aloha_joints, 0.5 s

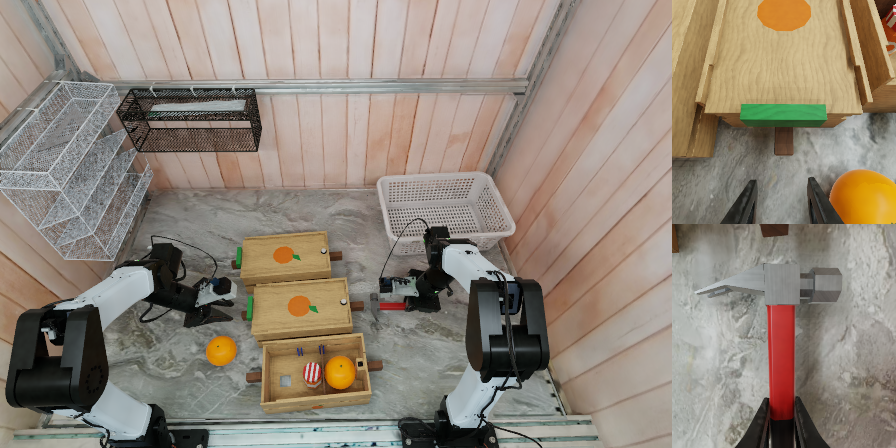R joints 0 99 63 -54 -18 -90, 295 -256 46, 0 31 -95, 100 -1 0, 17. L joints 1 91 54 -49 45 86, 271 189 80, 4 -71 -71, -100 -7 1, 33. Camera -119 -62 882, 63 -1 -77, -2 -100 0
[0.016, 1.597, 0.943, -0.858, 0.793, 1.496, 0.35, -0.006, 1.729, 1.095, -0.936, -0.315, -1.567, 0.18]

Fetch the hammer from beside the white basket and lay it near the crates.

[0.016, 1.597, 0.943, -0.858, 0.793, 1.496, 0.37, -0.007, 1.777, 1.051, -0.840, -0.309, -1.564, 0.00]
